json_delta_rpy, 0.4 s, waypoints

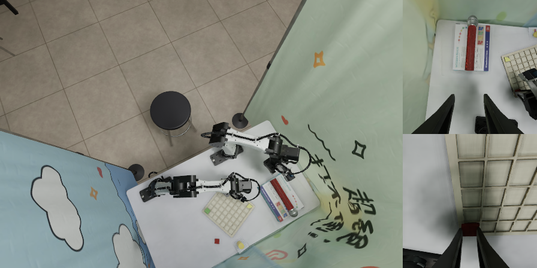R 171 137 23, -1 0 -100, 37 -93 -1, 24. L 206 378 198, 48 3 -88, 8 -100 1, 50. Camera 133 -10 1358, -22 11 -97, 46 89 0

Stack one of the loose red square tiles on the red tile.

{"right": {"position": {"x": -4.6, "y": -5.9, "z": 24.4}, "rotation": {"roll": 2.5, "pitch": -1.1, "yaw": 0.4}, "grip": 0.14}, "left": {"position": {"x": 0.0, "y": -0.1, "z": 0.0}, "rotation": {"roll": 0.0, "pitch": 0.0, "yaw": -0.1}}}
